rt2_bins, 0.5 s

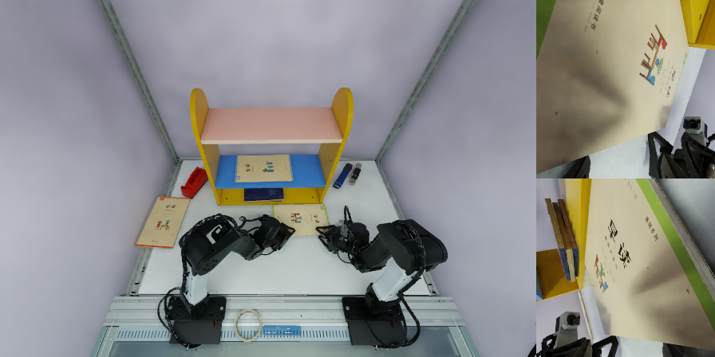R 282 -166 31, 61 64 -47, -34 -33 -88, 49. L 276 -33 33, 44 -68 -58, 32 -48 81, 50. Camera -126 65 894, 64 -1 -77, 0 -100 1

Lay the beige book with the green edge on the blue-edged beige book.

0 125 128 132 128 126 126 115 139 133 127 127 129 127 115
